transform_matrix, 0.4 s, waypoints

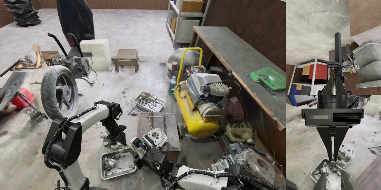R 193 54 448, 55 77 -33, 81 -58 0, 22. L 225 103 422, -36 -50 -79, 82 -58 -1, 5. Camera -84 -14 1118, 70 5 -71, 8 -100 1
right matrix: 0.193 0.814 0.548 0.193 0.267 -0.581 0.769 0.054 0.944 -0.002 -0.329 0.448; gripper: 0.022
left matrix: 0.445 0.818 -0.364 0.225 0.647 -0.575 -0.501 0.103 -0.619 -0.013 -0.785 0.422; gripper: 0.005

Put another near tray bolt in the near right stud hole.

right matrix: 0.190 0.816 0.546 0.201 0.273 -0.578 0.769 0.067 0.943 0.003 -0.332 0.443
left matrix: 0.447 0.819 -0.360 0.225 0.648 -0.574 -0.501 0.103 -0.617 -0.009 -0.787 0.421; gripper: 0.000
